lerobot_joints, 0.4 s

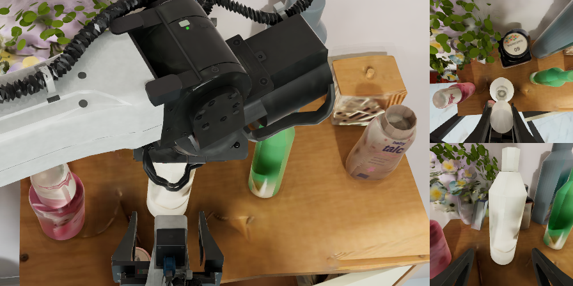R joints 71 135 53 78 53 3, 278 102 75, 95 32 -4, 32 -95 0, 74. L joints -44 104 101 -76 -28 -63, 322 104 217, 45 21 -87, 37 -93 -3, 25. Camera -9 13 759, 51 9 -85, 29 -95 8
{"right_j1.pos": 71.4, "right_j2.pos": 135.0, "right_j3.pos": 53.4, "right_j4.pos": 77.8, "right_j5.pos": 52.5, "right_j6.pos": 2.9, "right_grip.pos": 79, "left_j1.pos": -44.4, "left_j2.pos": 103.5, "left_j3.pos": 100.7, "left_j4.pos": -75.7, "left_j5.pos": -27.7, "left_j6.pos": -62.8, "left_grip.pos": 27}

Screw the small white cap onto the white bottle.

{"right_j1.pos": 69.0, "right_j2.pos": 136.8, "right_j3.pos": 56.2, "right_j4.pos": 76.4, "right_j5.pos": 49.3, "right_j6.pos": 2.3, "right_grip.pos": 80, "left_j1.pos": -44.5, "left_j2.pos": 104.0, "left_j3.pos": 101.1, "left_j4.pos": -76.1, "left_j5.pos": -27.5, "left_j6.pos": -62.9, "left_grip.pos": 10}
